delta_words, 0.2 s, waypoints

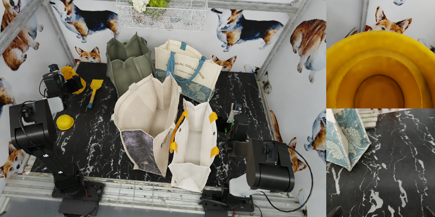R 321 815 512, 6 47 88, 99 11 -12, 94. L -445 744 672, -11 42 90, 94 -25 23, 88. Camera 884, 2 82 57, 100 -2 0

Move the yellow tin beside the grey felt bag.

R right 0 L right 8 up 55 near 12 tipaway 11 cw 1 tipright 12 close 6
